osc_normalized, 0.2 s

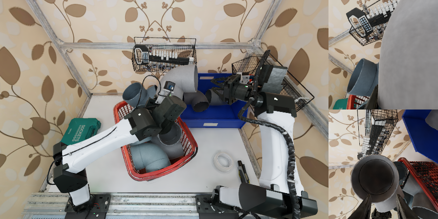R 373 -262 433, 71 64 -31, -17 -27 -95, 37. L 351 -21 382, 96 16 -25, 3 -89 -45, 10. Camera -54 -59 799, 63 1 -78, 0 -100 -1

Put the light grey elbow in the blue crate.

[0.005, 0.000, -0.003, 0.000, 0.000, 0.000, 0.24, 0.005, -0.006, -0.005, 0.010, 0.004, 0.004, 1.00]
